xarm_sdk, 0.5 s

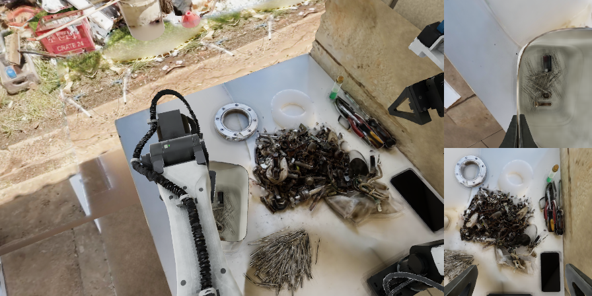R 277 -277 314, 48 1 -88, 0 -100 -1, 94. L 347 167 145, 16 -6 -99, -49 -87 -3, 2. Camera 121 199 713, 46 -21 -86, -42 -91 0
right.set_servo_cartesian([276.9, -276.8, 314.0, -179.3, -28.5, -0.2])
right.set_gripper_position(850)
left.set_servo_cartesian([347.4, 167.2, 145.3, -178.2, -9.7, -29.8])
left.set_gripper_position(22)

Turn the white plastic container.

left.set_servo_cartesian([351.8, 162.5, 137.2, -180.3, -11.2, -30.9])
left.set_gripper_position(0)
